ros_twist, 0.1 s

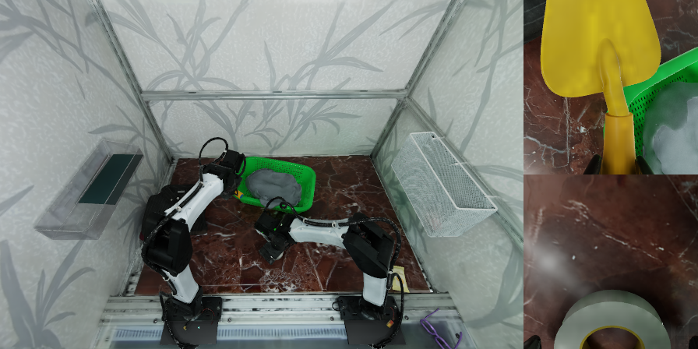R 207 10 19, 12 11 -99, 71 -70 1, 92. L 406 195 169, 47 9 -88, 75 -57 34, 21. Camera -122 58 885, 64 0 -77, 0 -100 -1

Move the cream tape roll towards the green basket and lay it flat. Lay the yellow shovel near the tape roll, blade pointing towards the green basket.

right_twist: {linear: {x: -0.013, y: -0.072, z: 0.120}, angular: {x: 0.04, y: -0.06, z: -0.13}}
right_gripper: {position: 0.092}
left_twist: {linear: {x: -0.074, y: -0.092, z: 0.008}, angular: {x: -0.01, y: 0.02, z: -0.26}}
left_gripper: {position: 0.011}
